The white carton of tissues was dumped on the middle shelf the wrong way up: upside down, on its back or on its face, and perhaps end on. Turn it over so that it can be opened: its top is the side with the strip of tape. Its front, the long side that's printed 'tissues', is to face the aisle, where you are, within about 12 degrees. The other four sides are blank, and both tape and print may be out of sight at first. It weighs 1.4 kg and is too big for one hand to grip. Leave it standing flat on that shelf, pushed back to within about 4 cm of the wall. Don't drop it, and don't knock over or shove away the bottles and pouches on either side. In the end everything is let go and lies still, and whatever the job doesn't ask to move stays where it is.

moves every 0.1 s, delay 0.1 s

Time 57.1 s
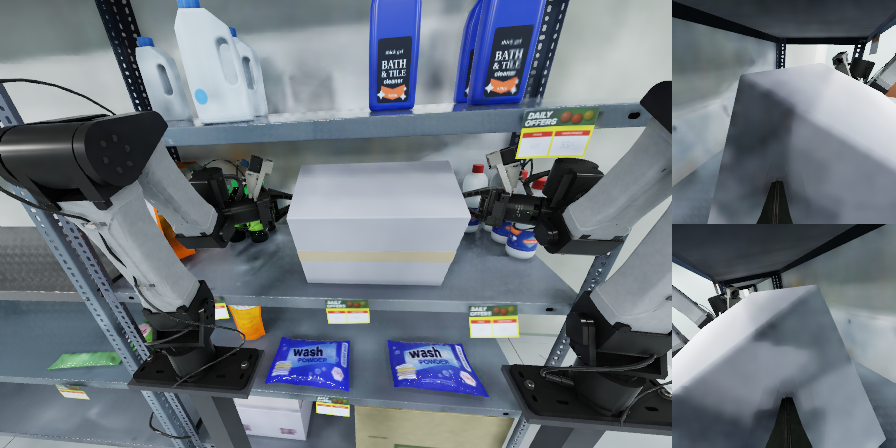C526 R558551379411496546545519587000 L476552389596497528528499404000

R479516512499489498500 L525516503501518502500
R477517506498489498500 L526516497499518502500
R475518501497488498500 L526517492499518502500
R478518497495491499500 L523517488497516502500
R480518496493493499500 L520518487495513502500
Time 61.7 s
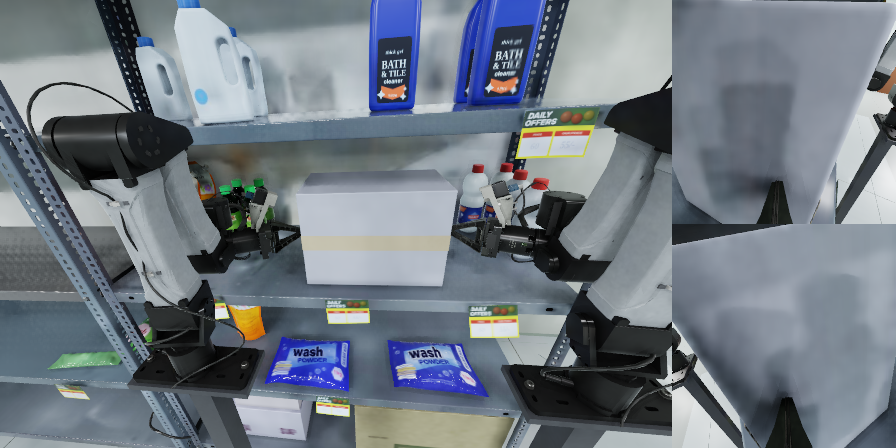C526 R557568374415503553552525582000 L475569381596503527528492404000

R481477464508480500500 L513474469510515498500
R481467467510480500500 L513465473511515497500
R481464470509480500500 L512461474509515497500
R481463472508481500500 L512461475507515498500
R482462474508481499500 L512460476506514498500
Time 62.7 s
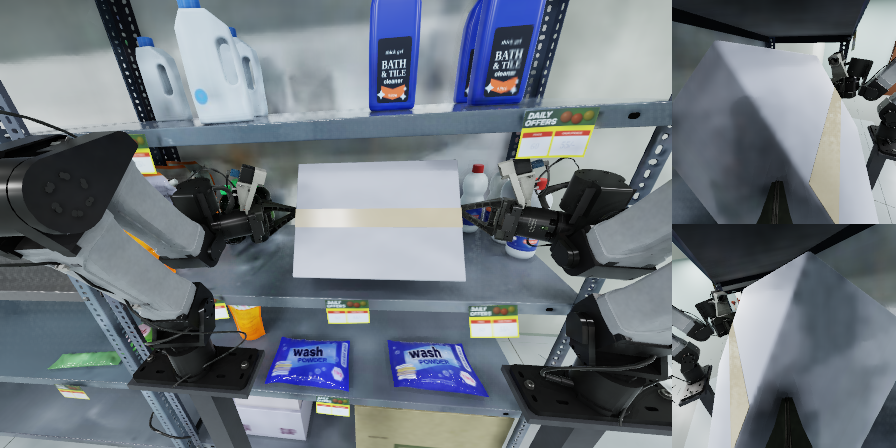C526 R557552367415495552550521584000 L475553375596497527527501404000

R481499503502483496500 L517497504501514502500
R481506514501484496500 L520505514499514502500
R480513519500485496500 L522512518498513503500
R479513507500485497500 L521512506498513502500
R476515504500485497500 L522514503498513502500
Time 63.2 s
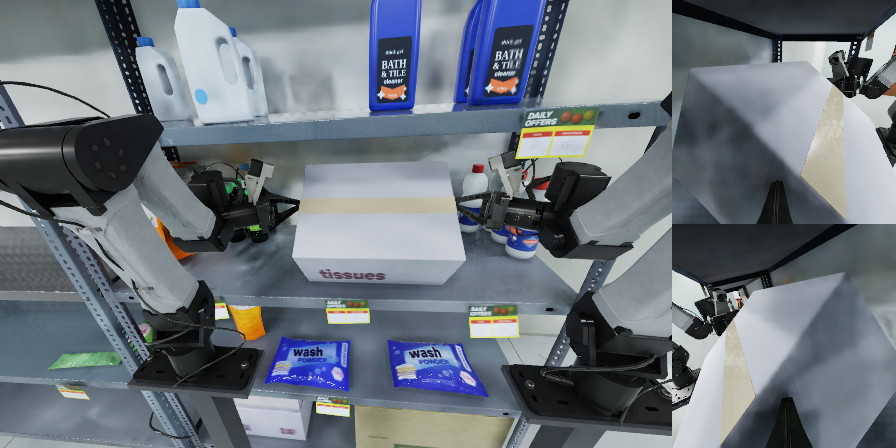C526 R558553378415498553551523583000 L477553386596498528528499404000

R474517505499484497500 L524517503496514502500
R474521510498484496500 L525521509495513503500
R473522509498485496500 L526522507496512503500
R472523505499485496500 L525523504497511503500
R472521504499486496500 L526521502497511502500
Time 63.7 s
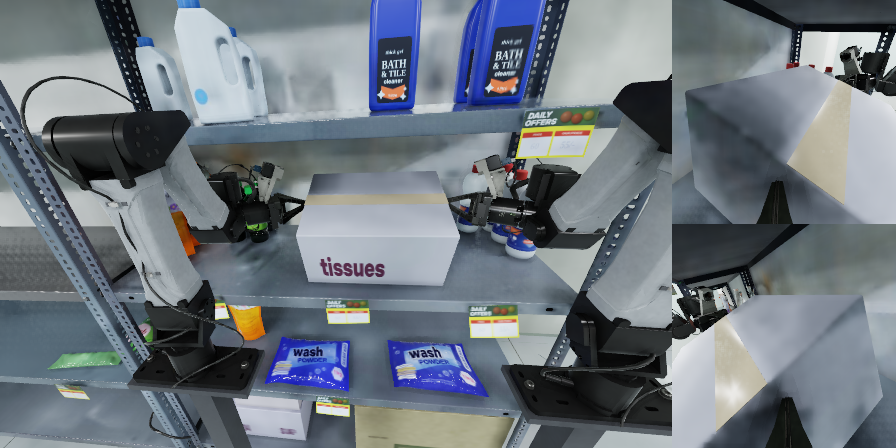C526 R560559390420503560558525577000 L478560399594503534534495406000

R470510500503485496500 L526511497500512501500
R469496499508485496500 L527498495505512501500
R474502499503489497500 L524504495501508502500
R478508499499493497500 L520509496498505502500
R486513501496497498500 L514513501495501502500
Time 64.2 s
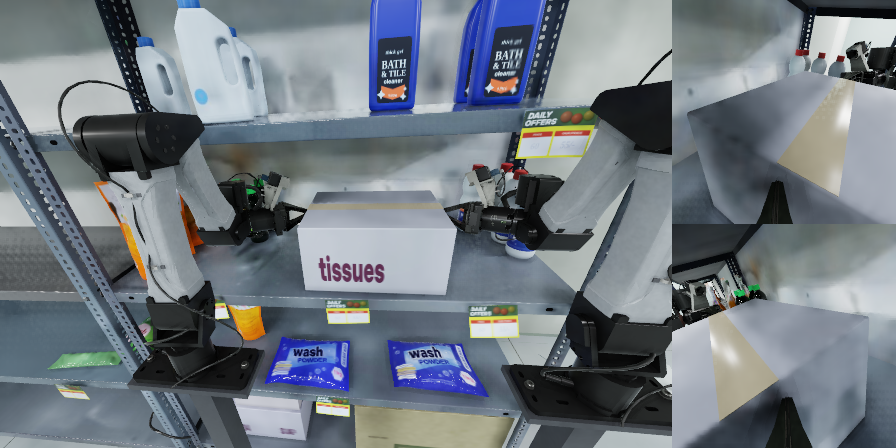C526 R560566393422508561561526575000 L478566403593507536536492407000

R492515504495501497500 L509516505493497503500
R496518505494503498500 L505517507492495503500
R495515504495502498500 L505516507493496503500
R498510501498501498500 L503511505496496502500
R501508500498501498500 L499505503498497501500
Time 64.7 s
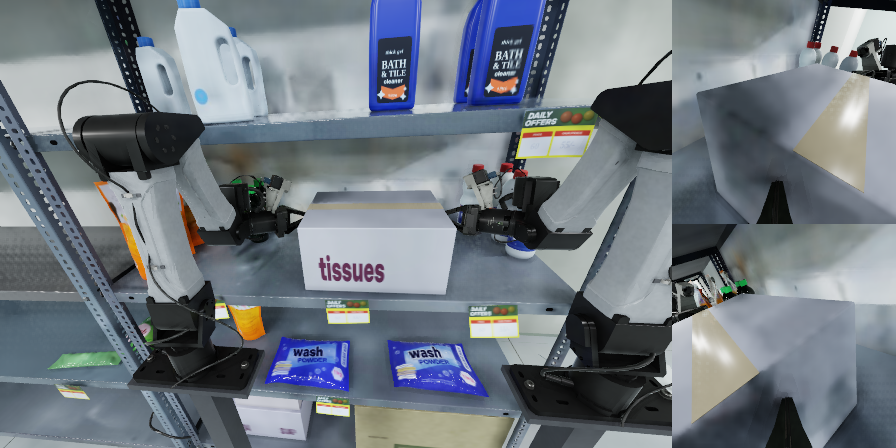C526 R561569395426513566566530569000 L477570404591511540541487410000

R503505499 L497504503498497501500
R506502499501501498500 L494503503499496501500
R507498498502502498500 L493500503500496501500
R509497499503503498500 L490499504500495501500
R508497499503503498500 L490497505501495501500
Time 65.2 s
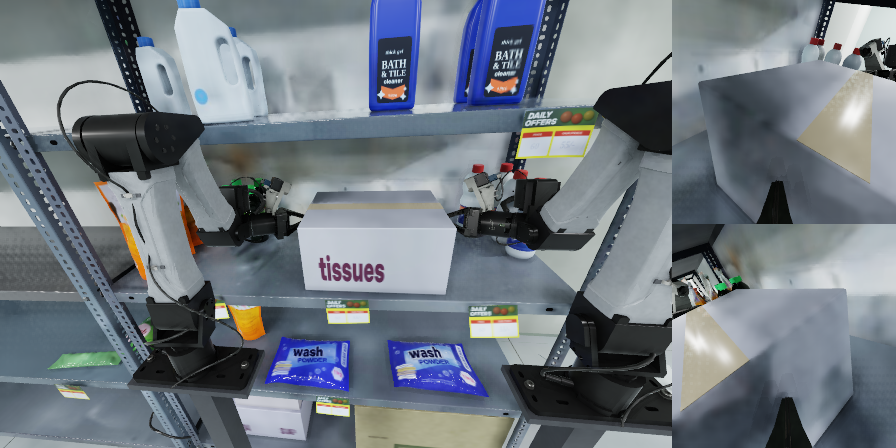C526 R562571395427516567568531566000 L476571404590513541543485411000

R506499500502501498500 L493497505502496501500
R503498500502500498500 L496498504501497501500
R501498500502499498500 L497498503
R500497500503499498500 L497497503501497501500
R500497501503499498500 L498497504502497500500
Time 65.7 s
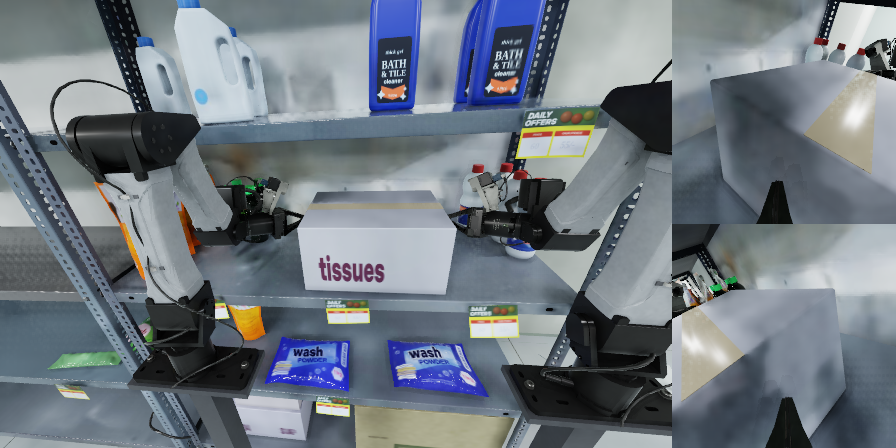C526 R564571394429517569570531564000 L475571404589514543545485412000

R500498501503499499500 L498498504
R500498501 L498499503
R500498501 L499501502
hold
hold
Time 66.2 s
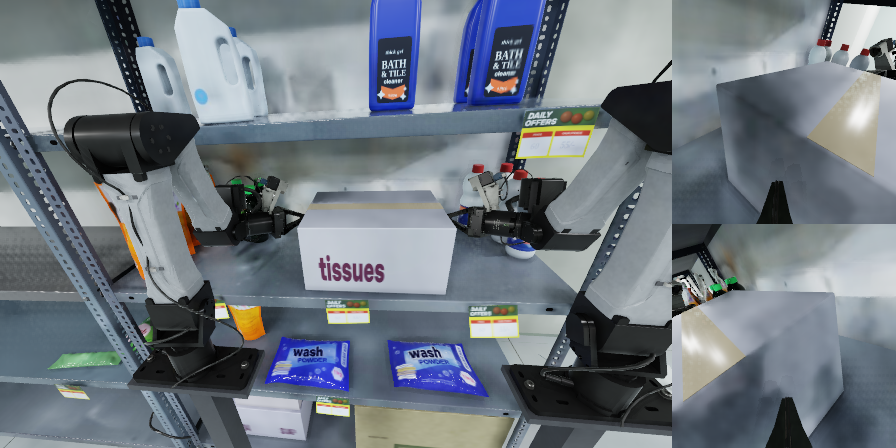C526 R564570394429516569570529565000 L474570405588513545547487413000

hold
hold
hold
hold
hold
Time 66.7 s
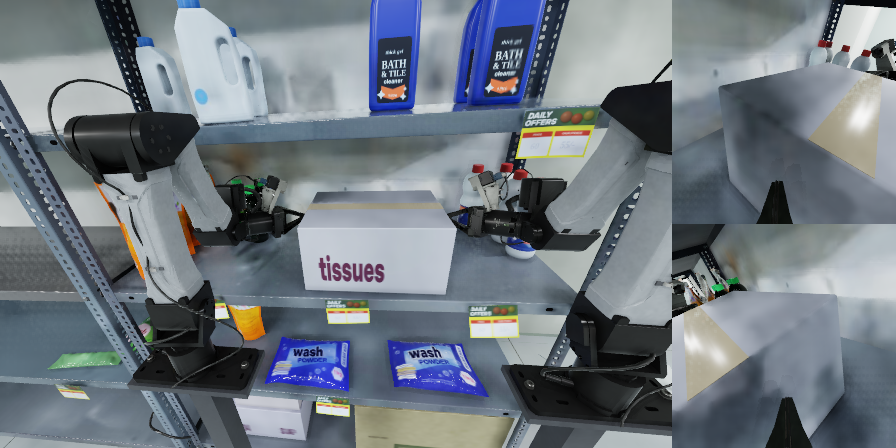C526 R564570394429515568570529566000 L474570405588513546547487413000

hold
hold
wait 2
R500501489497500498500 L497503488496500502500
R499502477494499496500 L494504477494500504500
R499499464496499495500 L490500466496500505500
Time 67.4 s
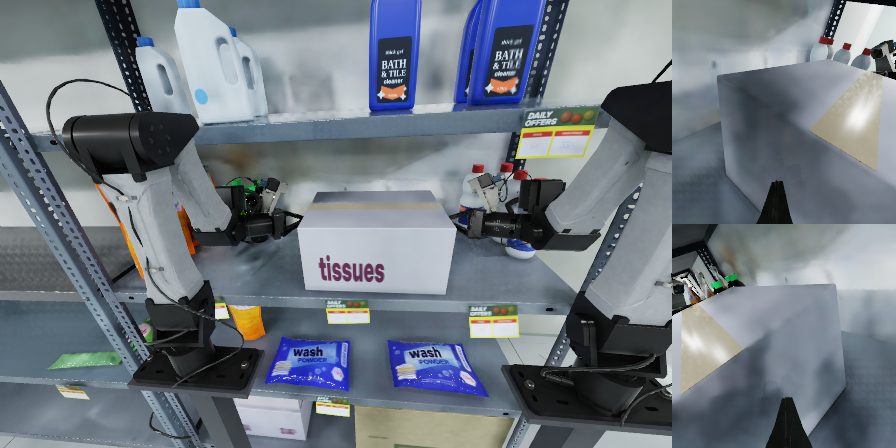C526 R564572393429519567570533564000 L474573403588517545548481414000

R498497456499499494500 L489491463502500506500
R498502466499499496500 L493491474504501504500
R497504467500498496500 L494493473505502504500
R497509462498499497500 L493499468502502503500
R496509464498499498500 L495498469503502502500
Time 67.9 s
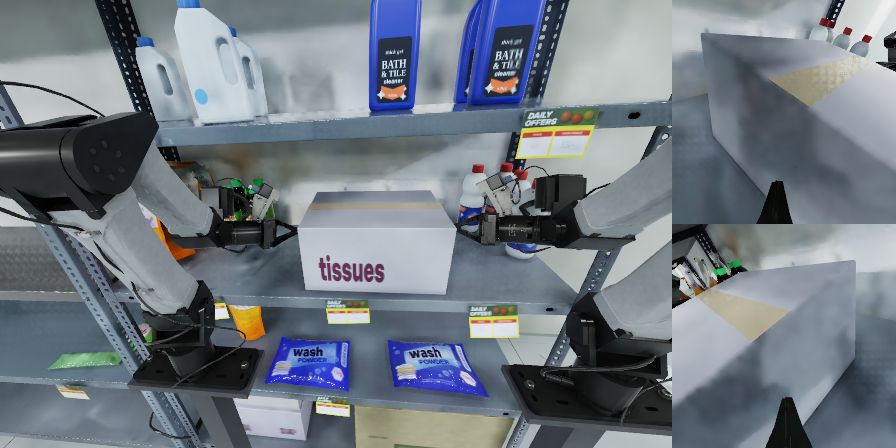C526 R565571380430527566571533562000 L469574390585526545551475418000

R493507464499498498500 L499495468504503501500
R491510461497498499500 L501498463501503501500
R489512458 L502500460501502501500
R490510461500499498500 L502499463504502501500
R489511467501499498500 L504499469506502501500
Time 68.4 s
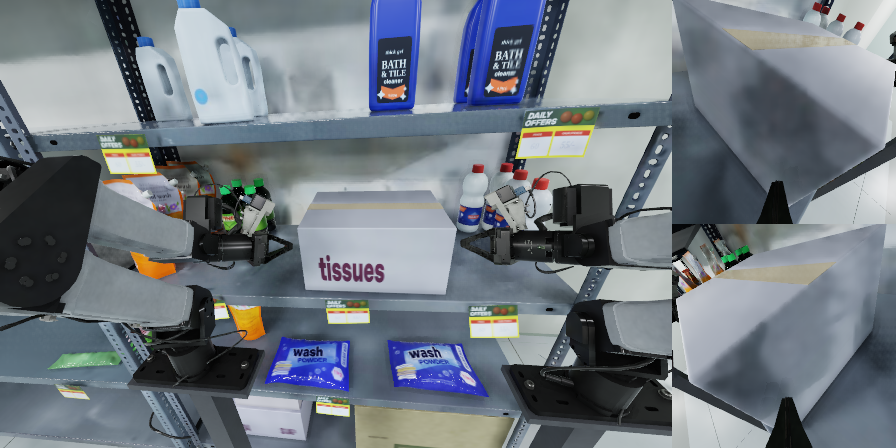C526 R562573365430530565571534562000 L468576375584529545552473419000

R487510473503499497500 L506499474507501502500
R481513478500498496500 L514502477503502503500
R475520481494498496500 L521507477498503504500
R475520491493500496500 L524509485495501505500
R479520499492504495500 L523509494495498506500
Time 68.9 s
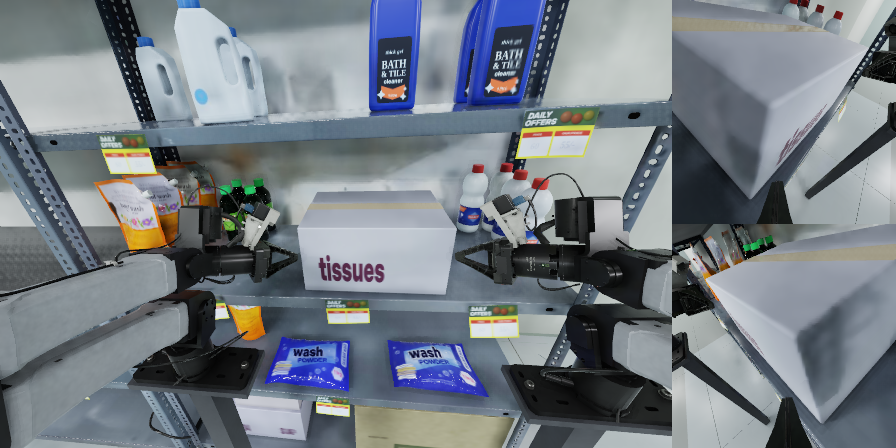C526 R553573354426529560567526570000 L474576363586529541548479415000

R483518510493508494500 L522506505496494506500
R485519517493510494500 L522505512497491506500
R496515530495515493500 L514503528498485506500
R505510540497519493500 L507497541501481505500
R509503532499516495500 L501492535502484503500
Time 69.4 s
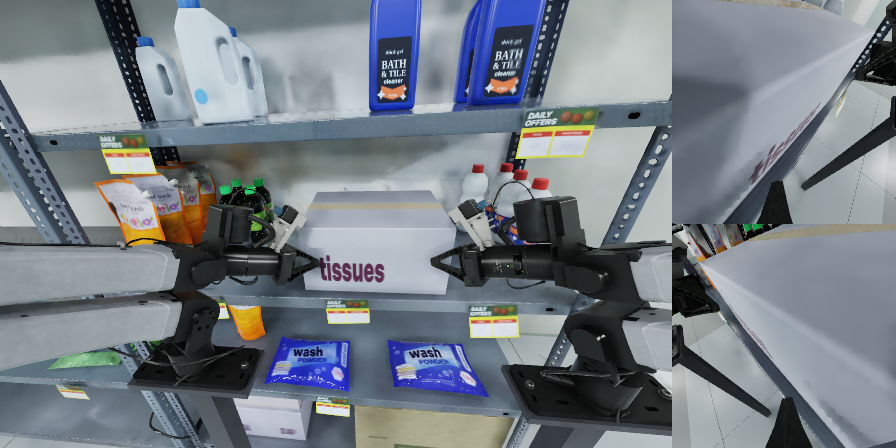C526 R544577357429537560569525568000 L484580364583537541551479417000

R510495534502515497500 L502484537505487502500
R514491541504517497500 L502480544507486501500
R514488540505516497500 L503477543508487500500
R514489541505515497500 L502479544507487500500
R514491541505515497500 L502480545507487500500
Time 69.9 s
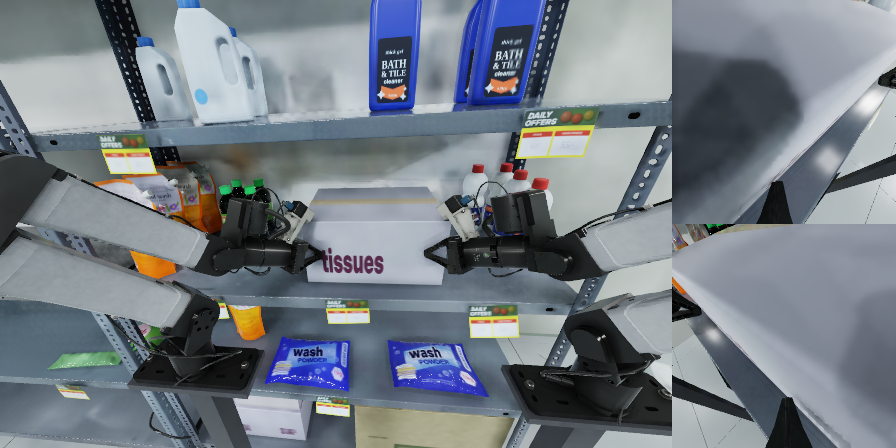C526 R544579368437540567577522559000 L486582375575541551562481424000

R514491544505515497500 L502481548507487500500
R515491543505515497500 L502481548508487500500
R515492540505514497500 L501481546508488500500
R515491538506513497500 L501481544507489499500
R514491535506512498500 L500481541508489499500
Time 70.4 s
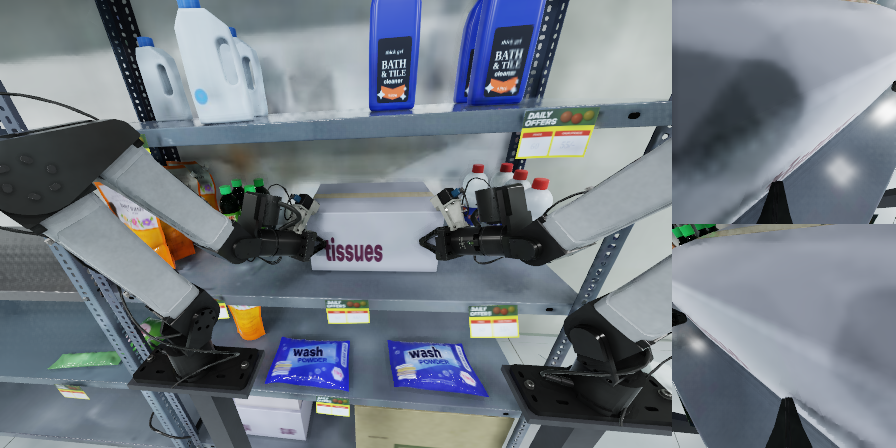C526 R545579381445540573583519552000 L487582388569541559569484430000

R513491532506511498500 L500481538507490499500
R512492527505510498500 L500482533507491499500
R512491523505510498500 L500481529507491498500
R510492513504508498500 L499482519506493498500
R508492506503507498500 L499482512505495498500
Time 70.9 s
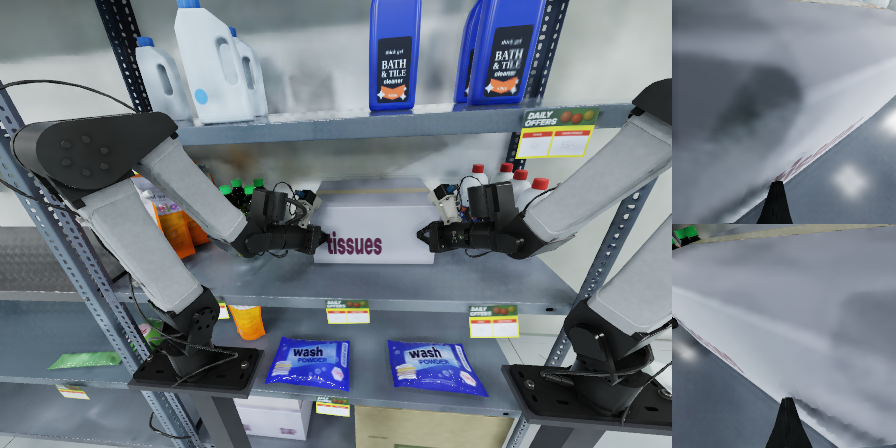C526 R546579389449538577586517548000 L488582395566540564573486434000

R507493502503506498500 L500483508505496499500
R506493499503505498500 L500483505505496499500
R506493496502505499500 L500483502505497499500
R505494494502505499500 L500484500504497499500
R504495493502504499500 L500485498504498498500
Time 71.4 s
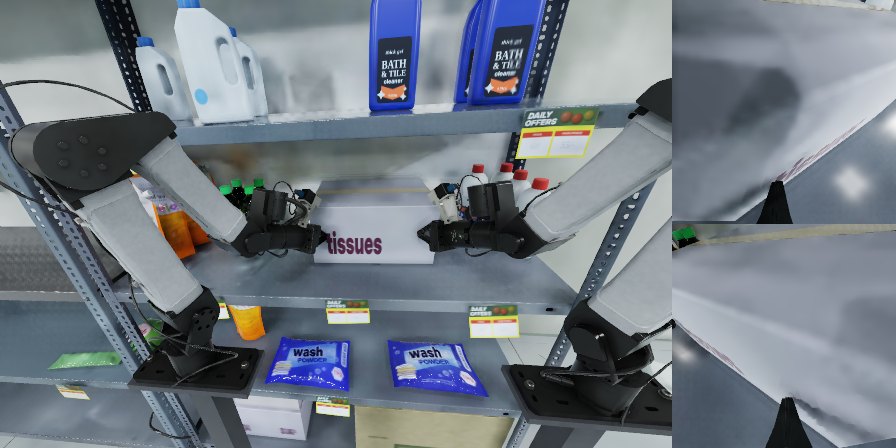C526 R547578389451537579587516547000 L487581395564540565575486435000

R504500493500503499500 L501487499503498498500
R504503493499503499500 L501491499503499499500
R503504493 L502492499
R503505493 L502492498
R502505494 L502492498
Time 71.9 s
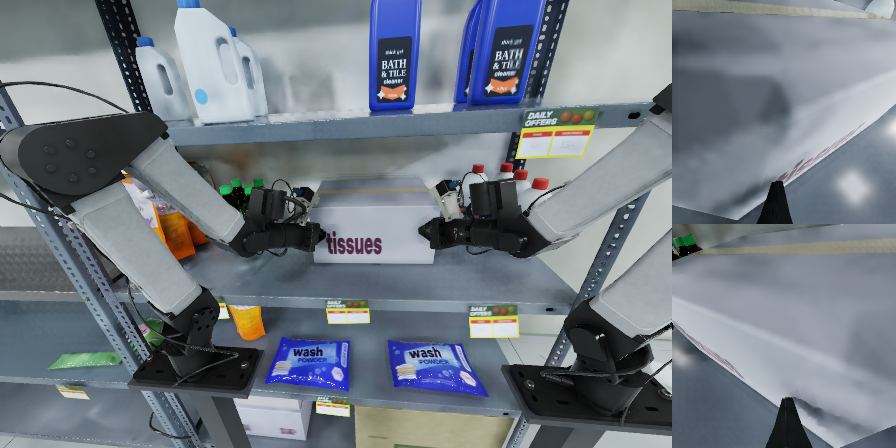C526 R547576389452536580588515546000 L487580395563538567576487436000

R502505493 L503492498
R502504495 L502494499
R501502497 L502496499
L501498499
hold
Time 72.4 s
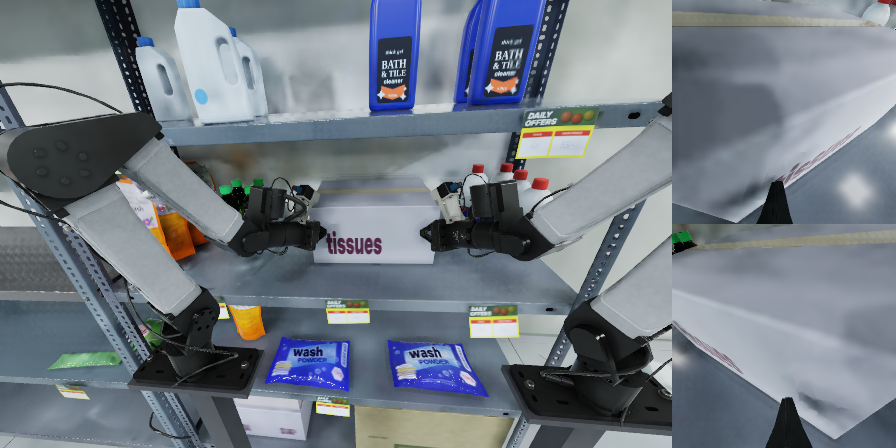C526 R548577388454537581589515544000 L487578395564536568576488436000

hold
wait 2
R504496487 L493497488
R509493474 L485493477
R512487466502499500514 L480489469500500500514
R511485468503499501514 L481488471501500499514
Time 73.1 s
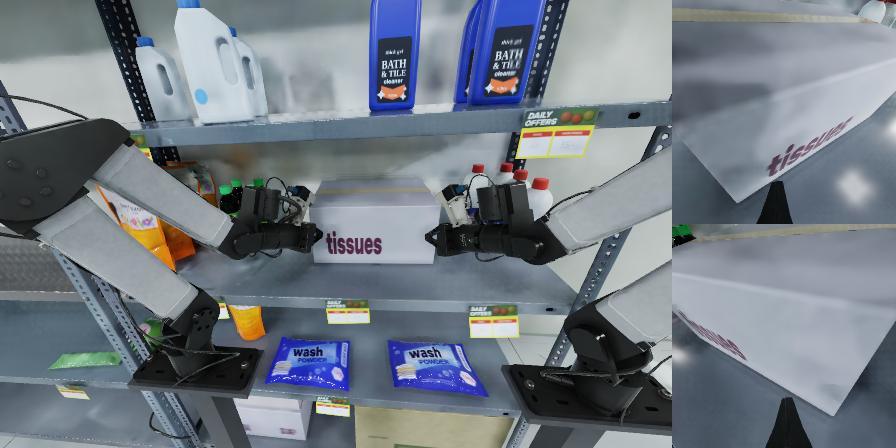C526 R550577381454539580589515544002 L484577390563538568576487436002

R509488474503499501510 L484490476501500499510
R507491479502499500540 L487493481501500499540
R506495483501500500540 L489496484500500500540
R505495486501500500530 L491498487500500500531
R503496488501499500512 L492499490500500500512
